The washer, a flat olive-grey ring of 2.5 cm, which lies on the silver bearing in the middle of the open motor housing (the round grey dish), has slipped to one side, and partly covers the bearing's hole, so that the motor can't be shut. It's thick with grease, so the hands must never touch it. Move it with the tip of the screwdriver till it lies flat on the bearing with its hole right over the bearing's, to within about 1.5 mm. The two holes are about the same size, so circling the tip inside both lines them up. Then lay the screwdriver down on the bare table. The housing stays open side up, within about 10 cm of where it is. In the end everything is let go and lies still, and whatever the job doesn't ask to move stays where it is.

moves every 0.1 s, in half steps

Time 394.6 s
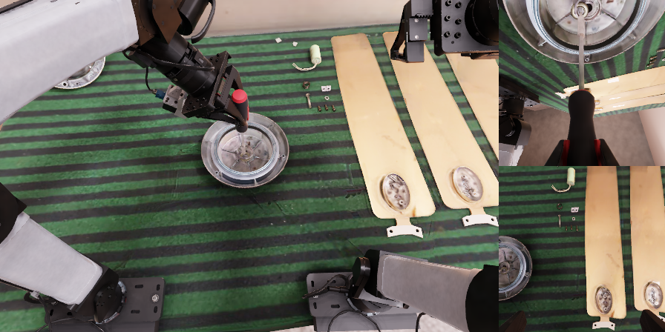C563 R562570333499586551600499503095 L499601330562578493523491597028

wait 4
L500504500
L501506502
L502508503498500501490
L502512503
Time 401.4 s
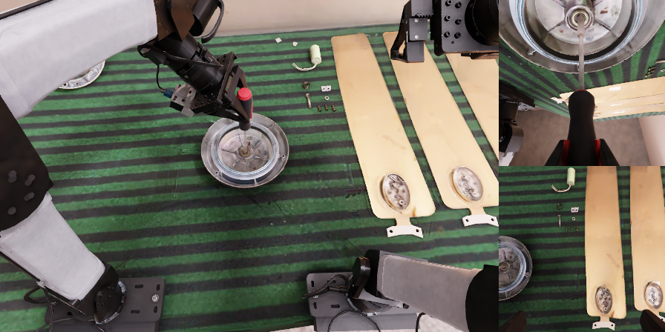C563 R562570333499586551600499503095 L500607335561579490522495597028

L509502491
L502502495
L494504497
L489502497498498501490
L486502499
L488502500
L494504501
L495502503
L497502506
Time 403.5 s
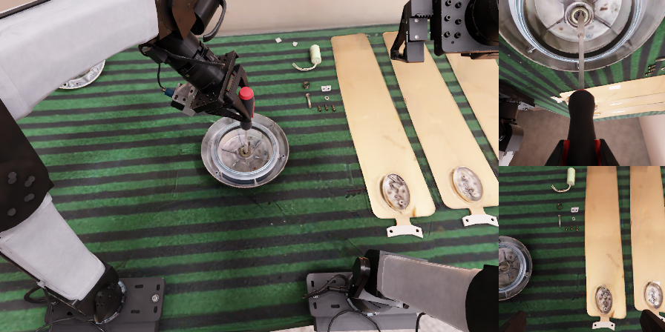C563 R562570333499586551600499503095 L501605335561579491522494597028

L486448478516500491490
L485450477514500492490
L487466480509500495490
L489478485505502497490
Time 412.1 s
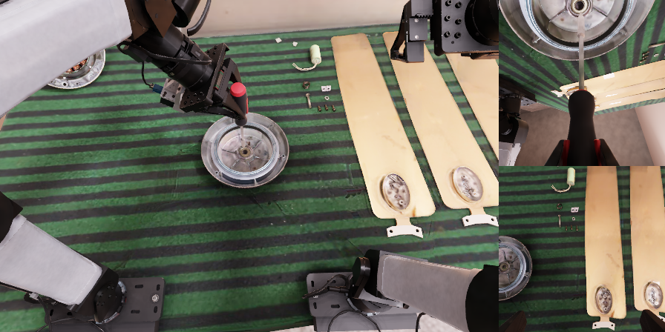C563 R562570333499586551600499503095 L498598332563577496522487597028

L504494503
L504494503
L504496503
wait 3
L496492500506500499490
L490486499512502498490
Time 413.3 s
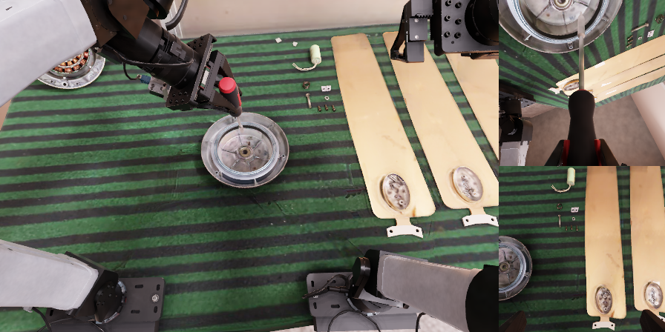C563 R562570333499586551600499503095 L495591330567574507525468592028

L457504526552506508490
L458514535554508511490
L458530544553508514490
L457538549551508517490
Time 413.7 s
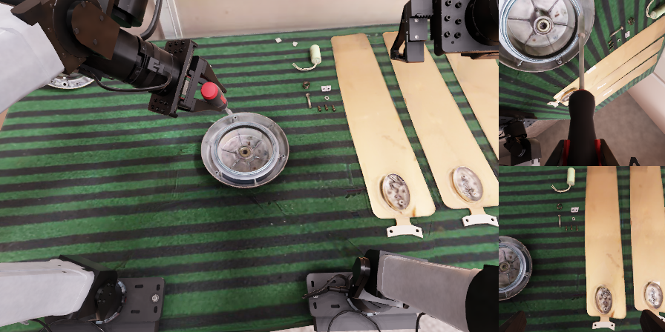C563 R562570333499586551600499503095 L488592331566572521530449581028

L457540554549508518490
L457538554550506520490
L456538552551506522490
L455536550551506522490
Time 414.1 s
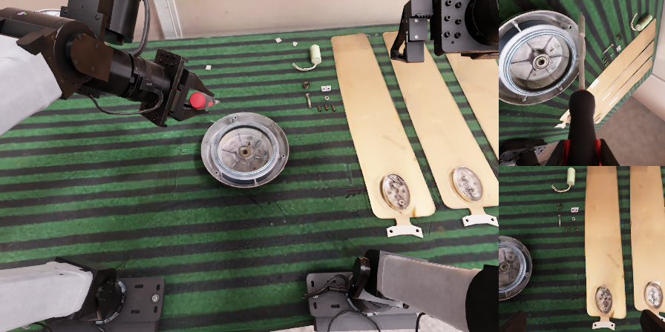C563 R562570333499586551600499503095 L482598335562572532537438569028

L453536551550506525490
L451536552550506525490
L449536549550506527490
L448534547548506528490
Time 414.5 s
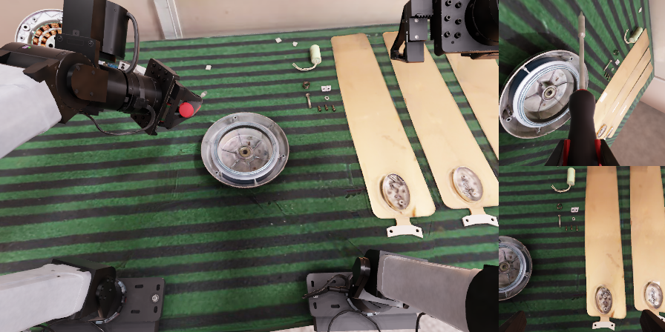C563 R562570333499586551600499503095 L476604338556571542546431555028

L447532545547506531490
L446530546547504531490
L444532543545504532490
L443532541546504534490
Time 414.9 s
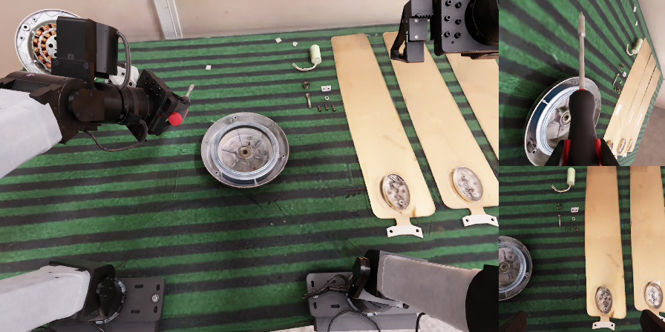C563 R562570333499586551600499503095 L469611341549571551557430542028

L444530538545504535490
L443526537545504536490
L442524535544504537490
L440522531542502538490
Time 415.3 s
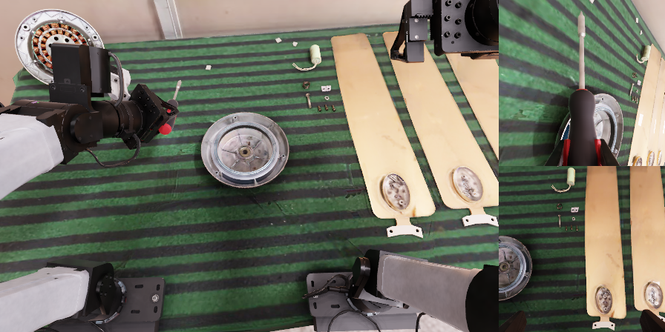C563 R562570333499586551600499503095 L461617342541569559569434530028

L439522530542502538490
L437522526540502539490
L436520522539500542490
L437516519539500542490
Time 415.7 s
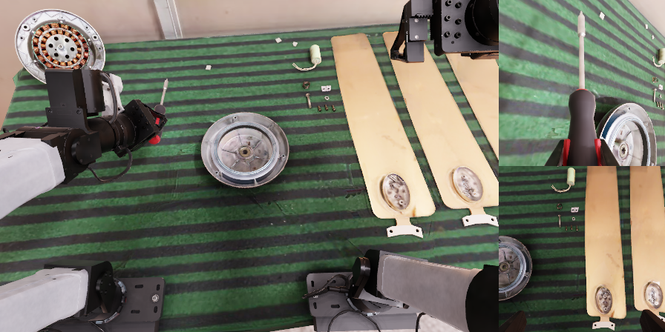C563 R562570333499586551600499503095 L454624342532567567579442520028

L438516516538500543490
L435518515536500544490
L436522513530500545490
L436526508528500546490
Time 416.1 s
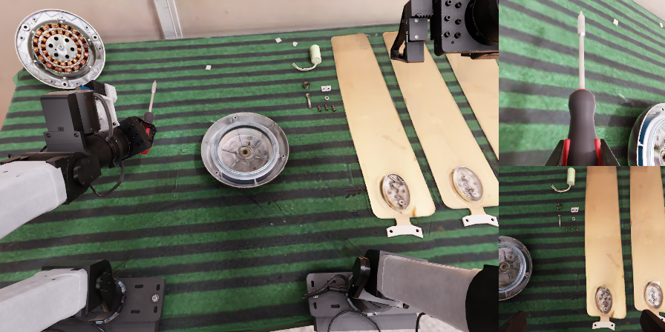C563 R562570333499586551600499503095 L446629341522565572589456513028

L436530504524500546490
L436538499519500547490
L437544494515498547490
L440546490512498546490
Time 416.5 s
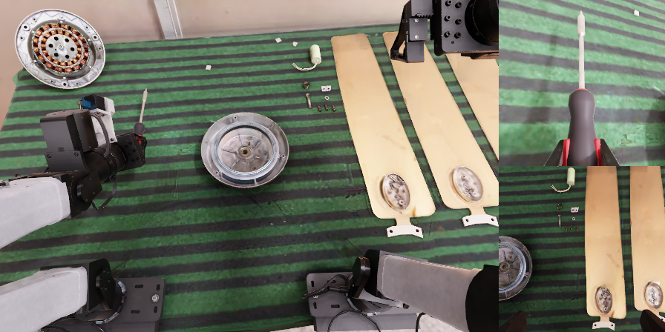C563 R562570333499586551600499503095 L439637338512566574596472509028

L452528497512498534490
L455520498511498533490
L456514499510498531490
L458520494508498530490
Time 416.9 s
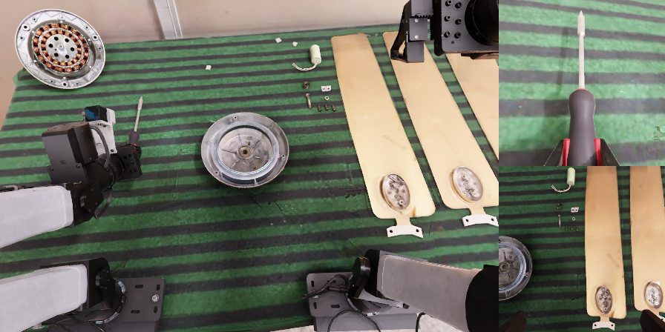C563 R562570333499586551600499503095 L435642336505566575599485507028

L465518494506496524490
L469516494504496520490
L471512498505496518490
L471514498505496518490
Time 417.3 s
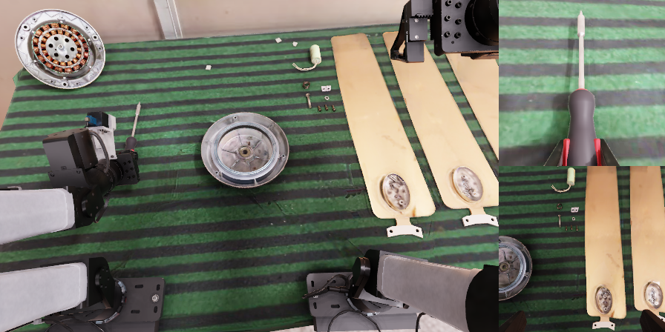C563 R562570333499586551600499503095 L432645334502567574599491505028

L474516494503496517490
L476514495503494514490
L478510498502494512490
L479512500500494509490
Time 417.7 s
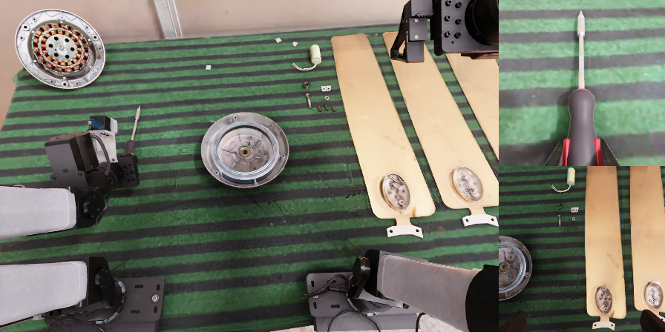C563 R562570333499586551600499503095 L431647333500569573600495504028

L481512499502494508490
L482510501502492508490
L483510498501492506490
L485508497501492506490
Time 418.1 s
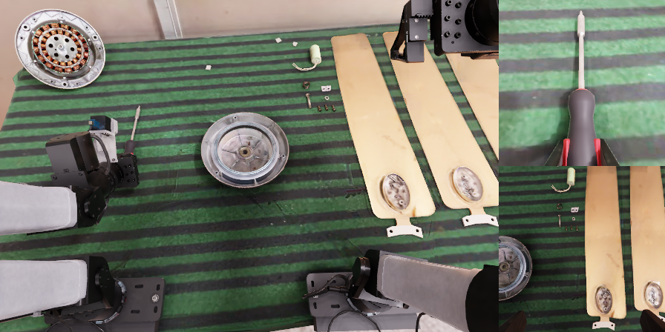C563 R562570333499586551600499503095 L431648334500568573600496504028

L485508494501492506490
L485508494501494506490
L485508494501494506490
L488508495500494504490
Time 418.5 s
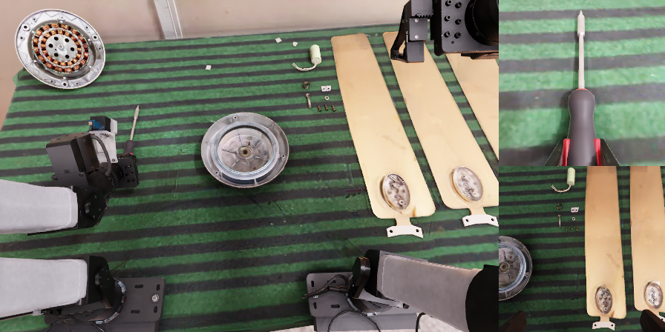C563 R562570333499586551600499503095 L430648334498568574600497505028

L490506494499494503490
L493504495
L495504496
L498504497
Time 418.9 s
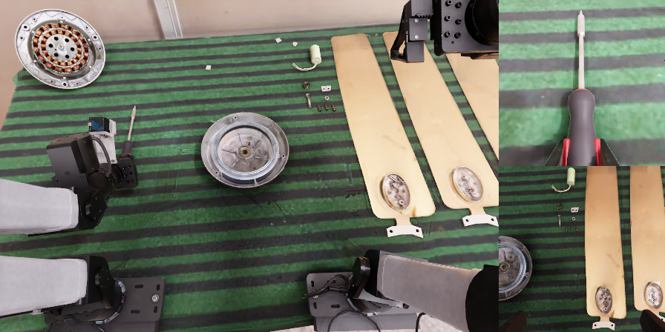C563 R562570333499586551600499503095 L429648334496567574600499507028

L500504496
L500504496
L500504496
L501504497
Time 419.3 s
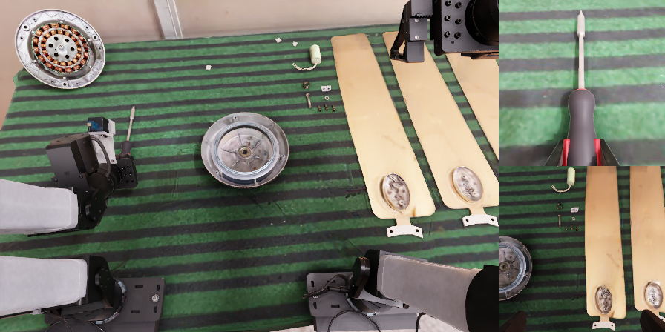C563 R562570333499586551600499503095 L429648334495567574600499508028

L503504496
L503504496
L503504496
L503504496
L503504496
L503504496497502499523
L503504496497502499523
L503504496498502501520
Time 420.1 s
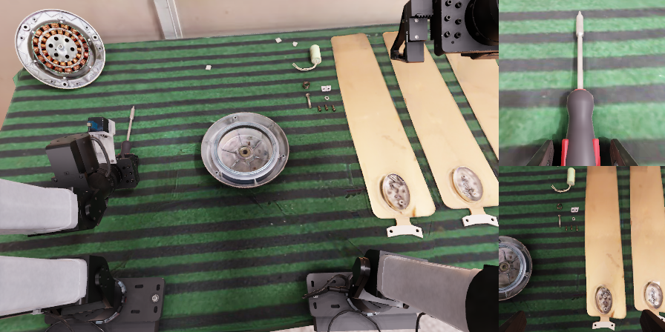C563 R562570333499586551600499503095 L429648334496567574600498507049

L501504497
L501504497
L501504497
L501474493
L501444490
L502418483
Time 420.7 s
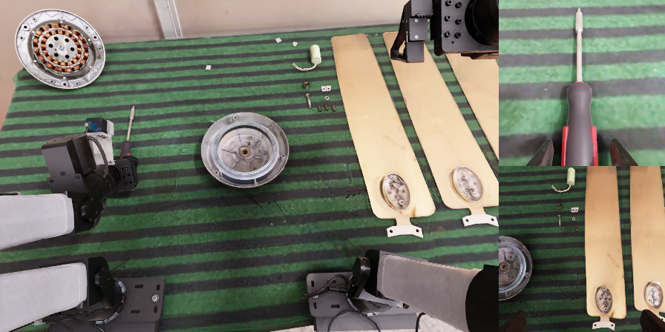C563 R562570333499586551600499503095 L429644332496568573600498507049

L500404488
L501410477
L501422465495500498500
L502450471493500499500
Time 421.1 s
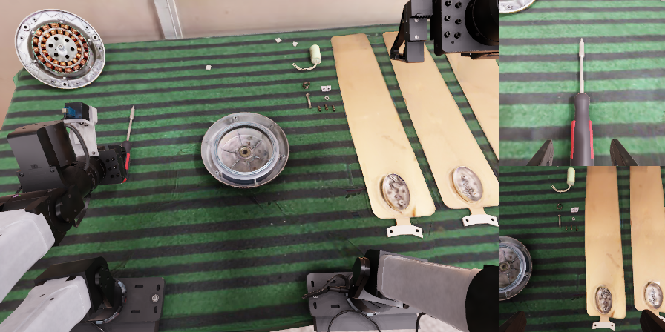C563 R562570333499586551600499503095 L429630328495566575600498509049

L502472483
L503486496
L501482506
L500472516508502502500
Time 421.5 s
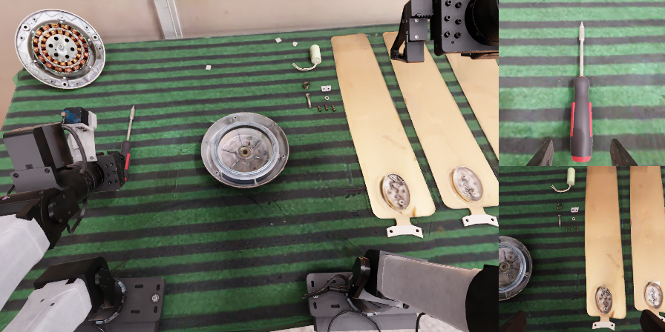C563 R562570333499586551600499503095 L429632324495572569600498509049

L498466522513502502500
L497464524514502504500
L499472519513502502500
L499480514510502501500
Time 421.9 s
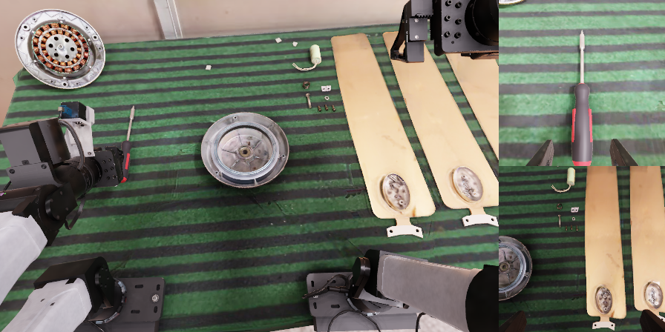C563 R562570333499586551600499503095 L429629326495570571600498509049

L499486510507502501500
L499490507
L500494504
L502496503
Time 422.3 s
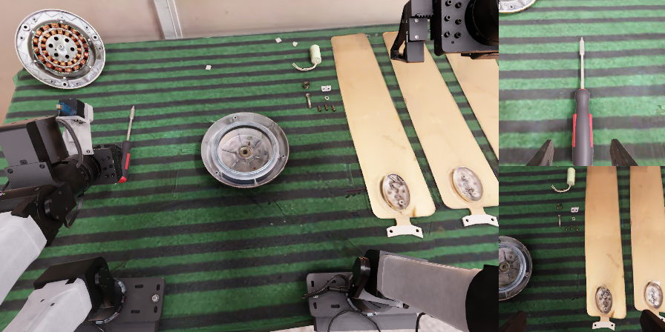C563 R562570333499586551600499503095 L429628327495568573600499508049

hold
hold
hold
hold
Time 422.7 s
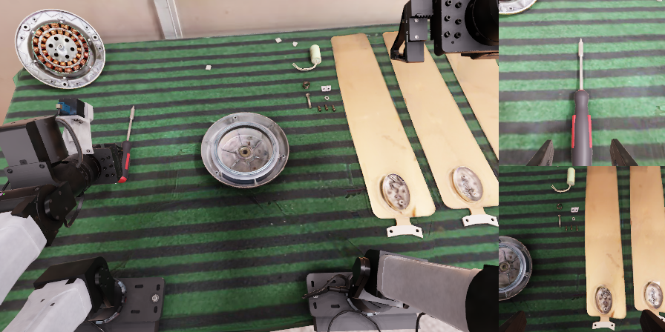C563 R562570333499586551600499503095 L429628327496568573600499507049

hold
hold
hold
hold
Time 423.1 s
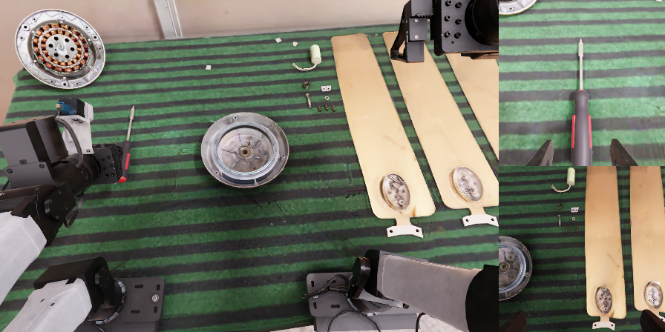C563 R562570333499586551600499503095 L429627327496568573600499507049

hold
hold
hold
hold
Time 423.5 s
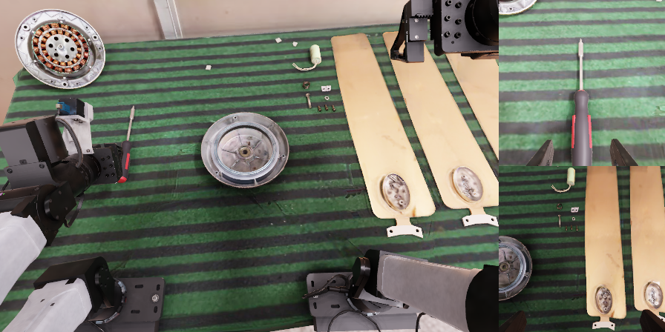C563 R562570333499586551600499503095 L429627327496568573600499507049

done
